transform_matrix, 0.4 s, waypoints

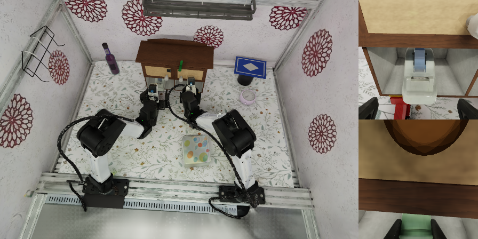R 495 -53 117, 98 2 -22, 2 -100 1, 33. L 446 112 132, 99 -5 -13, -5 -100 -1, 91. Camera -122 -21 935, 46 1 -89, 5 -100 1
right matrix: 0.216 0.020 0.976 0.495 0.010 -1.000 0.018 -0.053 0.976 0.006 -0.217 0.117; gripper: 0.033
left matrix: 0.133 -0.047 0.990 0.446 -0.012 -0.999 -0.046 0.112 0.991 -0.006 -0.134 0.132; gripper: 0.091

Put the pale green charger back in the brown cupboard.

right matrix: 0.213 0.020 0.977 0.494 0.008 -1.000 0.018 -0.053 0.977 0.003 -0.214 0.115; gripper: 0.066
left matrix: 0.134 -0.047 0.990 0.446 -0.012 -0.999 -0.046 0.112 0.991 -0.006 -0.134 0.132; gripper: 0.092
